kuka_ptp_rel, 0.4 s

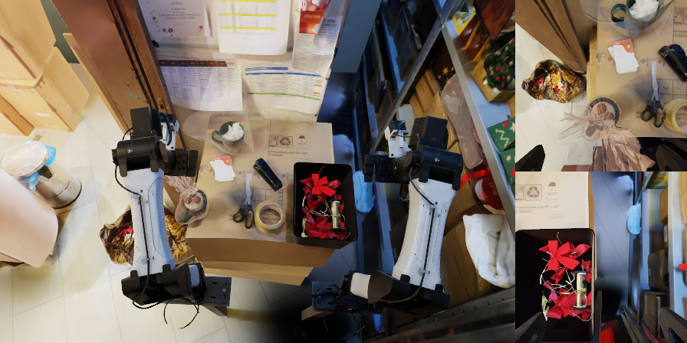R joints -13 78 98 -84 -7 -12, 279 -275 302, 46 2 -89, 1 -100 -1, 95. L joints 13 77 97 -84 7 12, 274 274 297, 45 -1 -90, 0 -100 1, 95. Camera -122 42 979, 49 2 -87, 5 -100 1

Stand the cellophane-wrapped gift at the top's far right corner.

R: PTP_REL {A1 5.55, A2 -2.17, A3 -3.92, A4 4.22, A5 0.59, A6 2.57}
L: PTP_REL {A1 5.35, A2 1.06, A3 2.13, A4 -0.59, A5 1.03, A6 2.18}
L: GRIP(49.8)
